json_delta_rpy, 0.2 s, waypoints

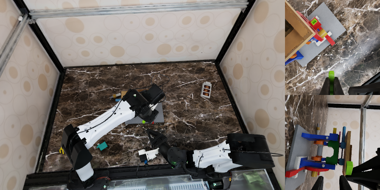R 168 -6 153, 81 57 -12, 8 11 99, 23. L 240 -7 194, 25 -20 -95, -66 -75 -2, 7. Camera -113 46 927, 54 -4 -84, -7 -100 0

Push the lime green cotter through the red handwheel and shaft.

{"right": {"position": {"x": 2.4, "y": -7.2, "z": 23.4}, "rotation": {"roll": 3.9, "pitch": -7.8, "yaw": -1.3}, "grip": 0.25}, "left": {"grip": 0.00}}
